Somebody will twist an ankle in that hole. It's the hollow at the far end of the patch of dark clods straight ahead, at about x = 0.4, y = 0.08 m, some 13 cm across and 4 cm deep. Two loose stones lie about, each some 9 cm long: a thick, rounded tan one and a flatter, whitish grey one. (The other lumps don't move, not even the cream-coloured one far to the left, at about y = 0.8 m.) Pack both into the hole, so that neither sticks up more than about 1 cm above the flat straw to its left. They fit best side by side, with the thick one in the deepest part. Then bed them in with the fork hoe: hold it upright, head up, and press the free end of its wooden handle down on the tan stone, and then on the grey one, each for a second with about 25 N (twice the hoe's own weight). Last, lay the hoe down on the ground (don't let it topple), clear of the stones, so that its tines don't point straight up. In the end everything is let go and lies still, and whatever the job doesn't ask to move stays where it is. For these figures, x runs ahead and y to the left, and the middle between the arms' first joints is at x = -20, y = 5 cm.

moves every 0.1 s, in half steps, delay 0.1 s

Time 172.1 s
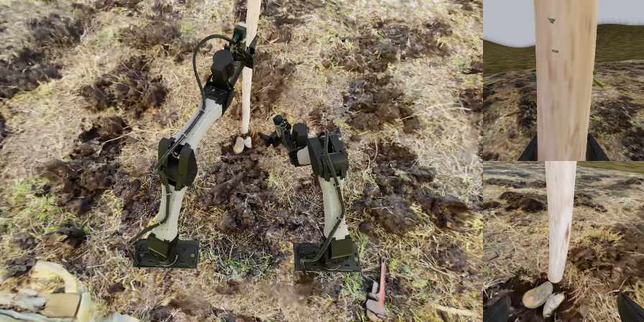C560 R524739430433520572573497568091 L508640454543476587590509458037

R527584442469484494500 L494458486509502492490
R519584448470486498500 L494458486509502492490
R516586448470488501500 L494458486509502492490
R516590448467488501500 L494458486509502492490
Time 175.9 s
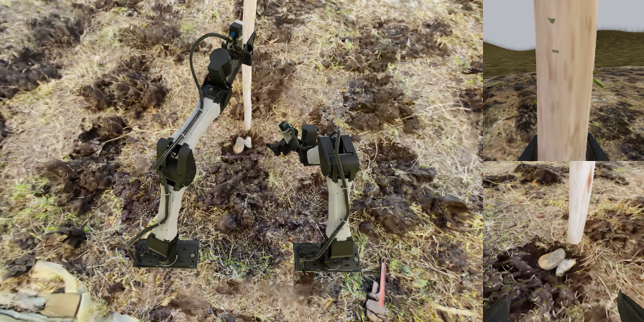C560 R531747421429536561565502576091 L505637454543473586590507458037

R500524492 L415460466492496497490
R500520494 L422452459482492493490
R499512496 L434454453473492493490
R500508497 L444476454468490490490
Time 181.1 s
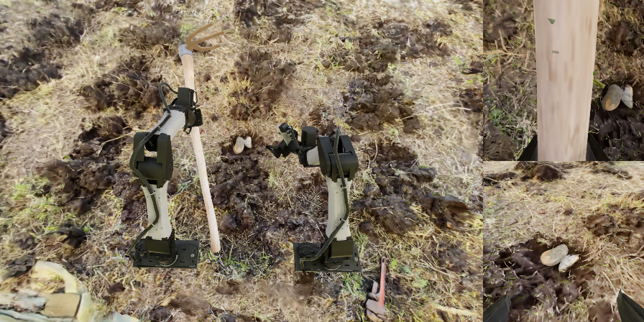C560 R531750420429537559565505575091 L446735432501584555599491512037

L493628456466506503490
L492636455465506504490
L486650455462504504490
L488642456465504504490
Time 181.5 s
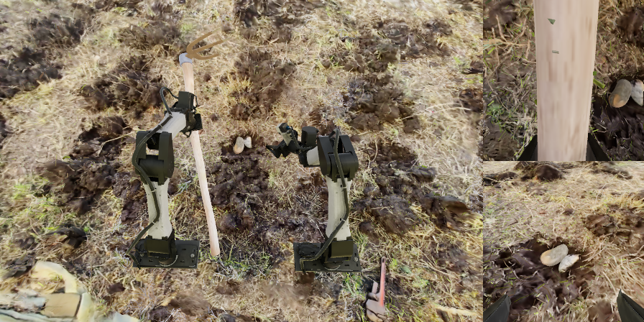C560 R531750420429537559565505575091 L445742430501587550599492513037

L486648455462504504490
L485644456462506504490
L485642459463506503490
L486638457465506504490
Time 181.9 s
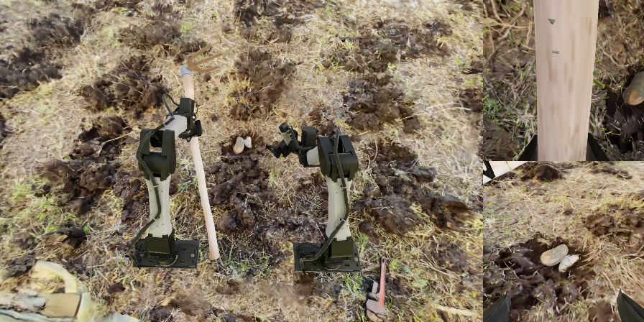C560 R531750420429537559565505575091 L442755429499590543599494515037

L488628450465506504490
L490620448466506503490
L493612448466506503490
L493606448466506503490
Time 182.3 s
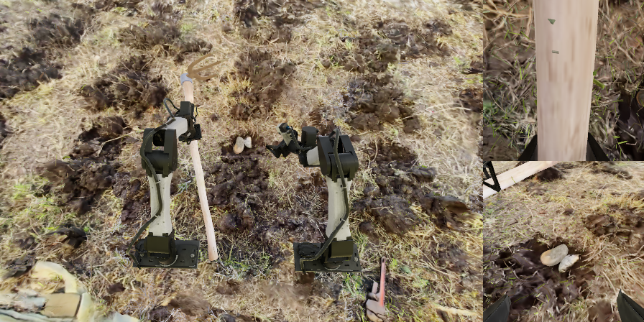C560 R531750420429537559565505575091 L440764429498593538599495516037

L493602448469506503490
L495600443469506503490
L495596441469506503490
L495598443469506503490
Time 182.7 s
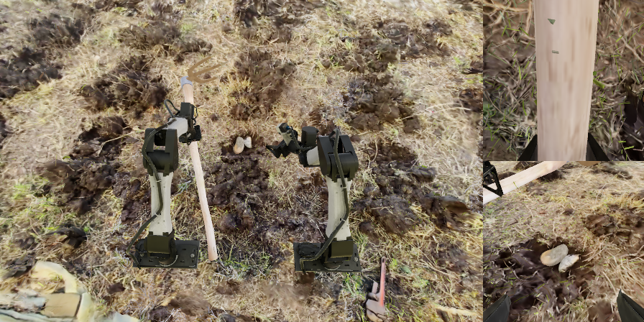C560 R531750420429537559565505575091 L440766430498593536599496516037

L493598442469506503490
L495598441467506501490
L495594438467508501490
L496590436469508503490
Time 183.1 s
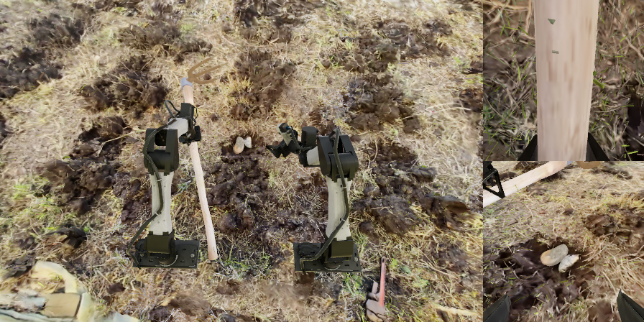C560 R531750420429537559565505575091 L439768430498594535599496517037

L498586438470508501490
L500586438470508501490
L500586438470508501490
L500584438470508501490
L500586438470508501490
L500584438470508501490
L500596432467508501490
L500608429466508503490
L499624422463510503490
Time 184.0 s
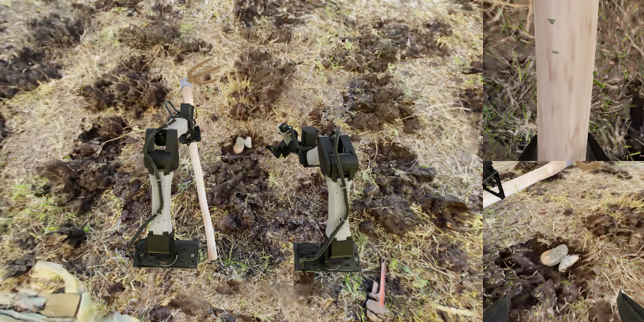C560 R531750420429537559565505575091 L439769430498594535599496517037

L499620422463510503490
L499630414460510503490
L500622415463510503490
L503628412460510503490
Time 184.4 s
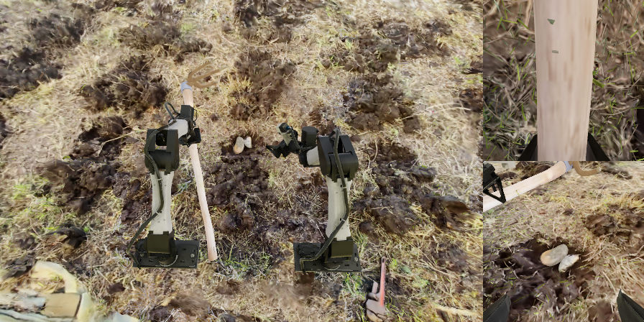C560 R531750420429537559565505575091 L438773429498595532598497517037

L502632411460512503490
L502618417465510501490
L502616417465510501490
L503614418465510501490
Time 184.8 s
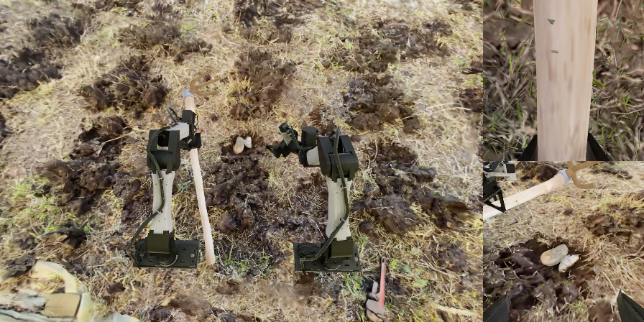C560 R531750420429537559565505575091 L438780426497596527599498516037

L503614418466510503490
L502616417465510501490
L502616414465510501490
L502614414466510503490
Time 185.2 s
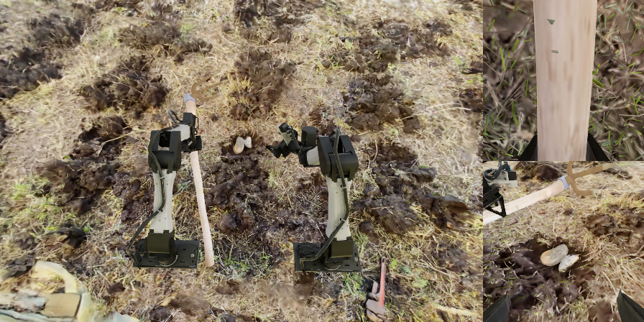C560 R531750420429537559565505575091 L438784425498597525599499515037

L502604417467510501490
L500600418467508501490
L502598419467508501490
L502602417466510503490
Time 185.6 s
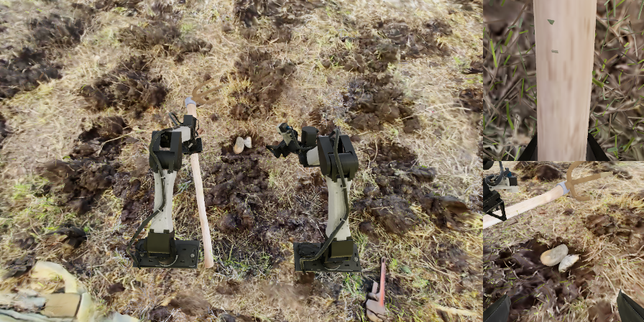C560 R531750420429537559565505575091 L438787424498597524599499515037

L500602415466508503490
L502608411466508503490
L501614407463510503490
L502614405463510503490
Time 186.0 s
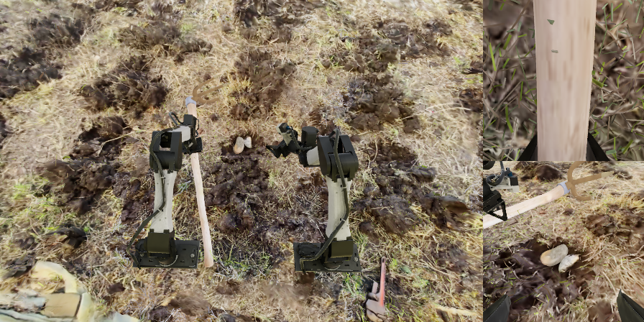C560 R531750420429537559565505575091 L438787425498597524599499514037

L502612405465508501490
L501612404463508503490
L501612404463508503490
L501612404463508503490
L501612404463508503490
L501612404463508503490
L501612404463508503490
L501612404463508503490
L501612404463508503490
L501612407465508501490
L501612407465508501490
L501612407465508501490
L500500500500500500490
hold
L500506494
L501508493
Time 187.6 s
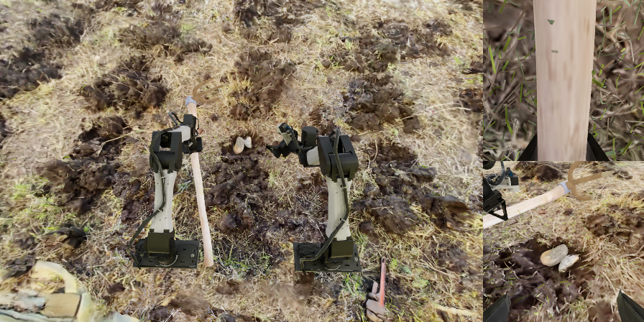C560 R531750420429537559565505575091 L438787425498597524599498514037

L501508490
L501508490
L501510490
L502526476492500500490
L500540463486500500490
L500552455483500500490
L500552455483500500490
L500560449480500500490
L500566443477500500490
L499572439477500500490
L499576436475500500490
L499580434475500500490
L499582431475500500490
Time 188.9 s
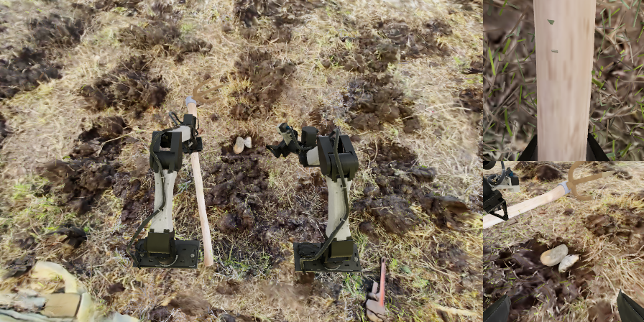C560 R531750420429537560565505575091 L438787425498597525599498514037

L498586426472500500490
L498590424472500500490
L499590425472500500490
L499590425472500500490
L499588425472500500490
L499588425472500500490
L499588425472500500490
L499588425472500500490
L499588425472500500490
L498588426472500500490
L499586428473500501490
L498584429473500501490
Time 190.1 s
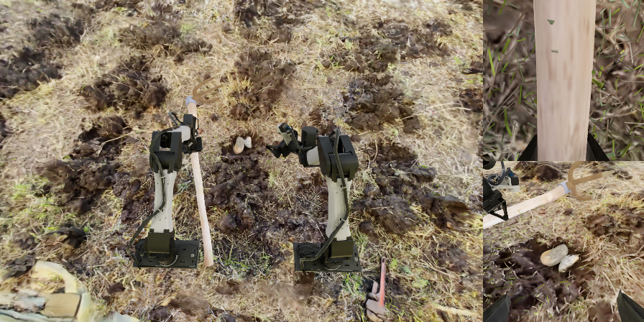C560 R531750420429537560565505575091 L438787425499597524599498514037

L498584429473500501490
L500546460484500501490
L501508490497500500490
L501510490497500500540
L501512487494500500540
L500514483494500500540
L500528463487502501518
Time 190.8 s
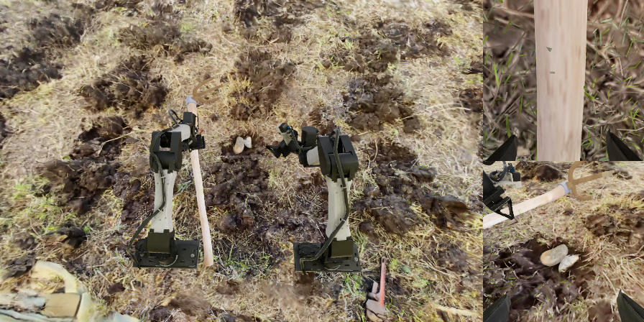C560 R531750420429537560565505575091 L438785430499596529599496515081

L500536455484502501512
L499536453484502501500
L499536453484502501500
L499536453483502500500
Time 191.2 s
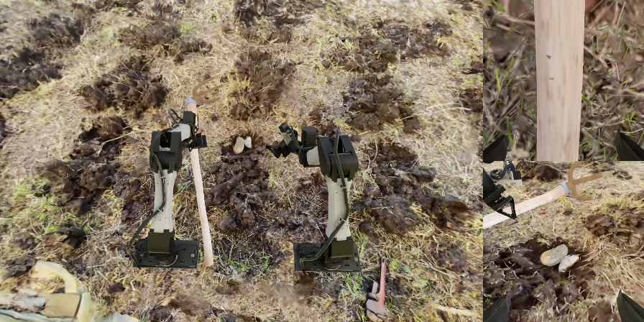C560 R531750420429537560565505575091 L438785430499595530599496515092

L500536452482502501500
L499536453483502500500
L499536453483502500500
L500536452483502500500
L499536453482502501500
L499524448482502501500
L499512448483502503500
L499488439482502501500
L499468428482502501500
L499456422483502503500
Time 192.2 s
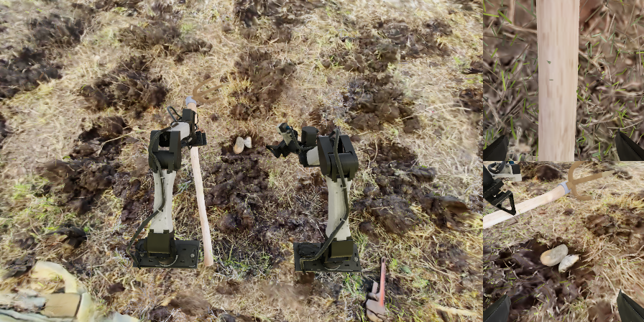C560 R531750420429537560565505575091 L438777431500595532599496514092

L500452418483502503500
L499446414487506504500
L498440409491508506500
L498434409496510507500
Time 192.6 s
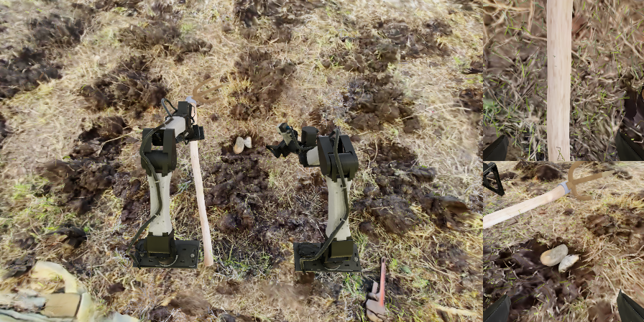C560 R531750420429537560565505575091 L438759426500593536599495514092

L498428418500512508500
L499430419501512510500
L498436421501512513500
L499464425496512513500
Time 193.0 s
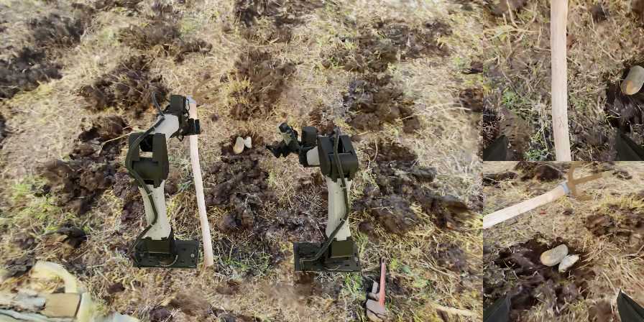C560 R531750420429537560565505575091 L438739423500588547599494511092

L500490432490510513500
L502534439482508510500
L502564442476508510500
L502580442472506508500
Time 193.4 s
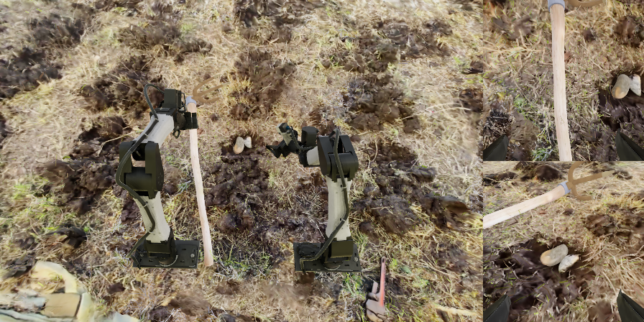C560 R531750420429537560565505575091 L437725422499583556600495509092

L502580445472506508500
L502576445473506507500
L502576445473506507500
L503576446473506507500
L503576446473506507500
L503576446473506507500
L503576446473506507500
L502576445473506507500
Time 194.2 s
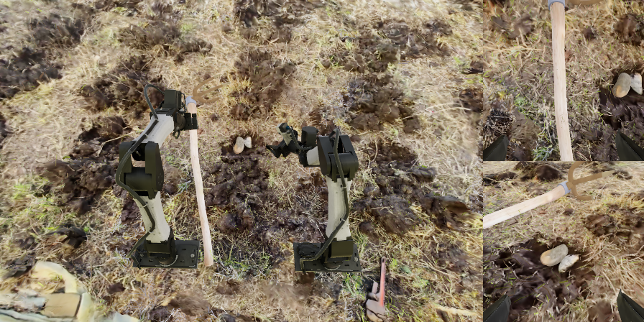C560 R531750420429537560565505575091 L437726420499584554600496508092

L502564456477504506500
L500546472484502504500
L499538479487502504500
L499538479487502504500
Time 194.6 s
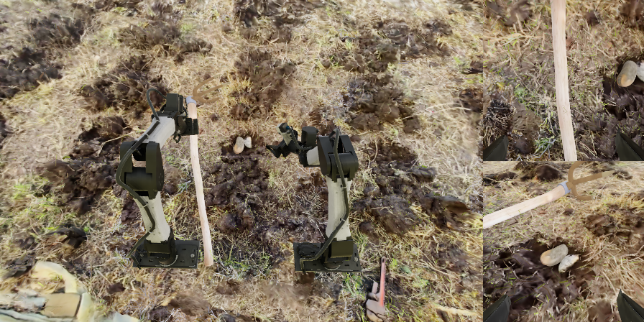C560 R531750420429537560565505575091 L438730417499586550600498507092

L499538479489502503500
L499538479489502503500
L499538479489502503500
L500538480489500503500
L500538480489500503500
L500538480489500503500
L500538480489500503500
L499538479489500503500
L499538479489500503500
L499538479487500501500
L500538480487500501500
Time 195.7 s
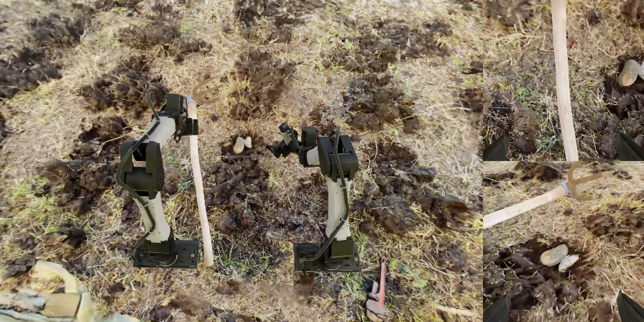C560 R531750420429537560565505575091 L438730417498587550600499506092

L500536480490500501500
L500536480490500501500
L500538480487500501500
L499536482490500501500
L500534483490500501500
L499534482490500501500
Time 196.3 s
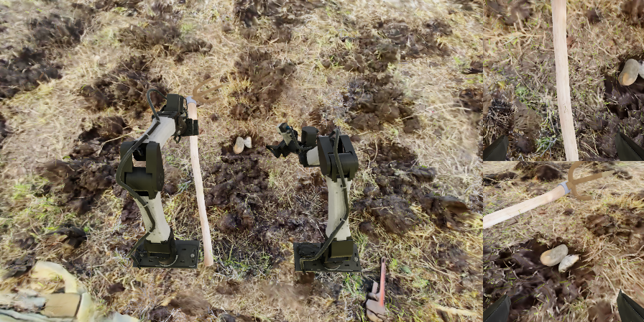C560 R531750420429537560565505575091 L438730416498587550600499506092

L499534482490500501500
L499534482490500501500
L499534482490500501500
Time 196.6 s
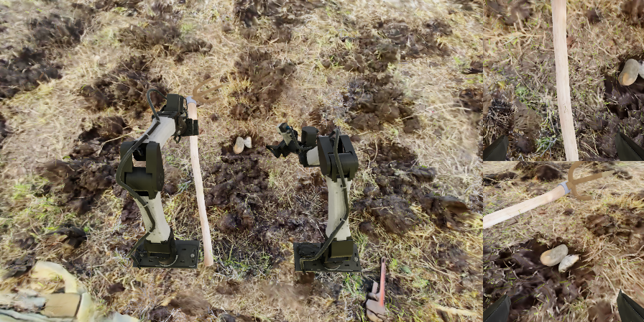C560 R531750420429537560565505575091 L438730416498587550600499506092

done
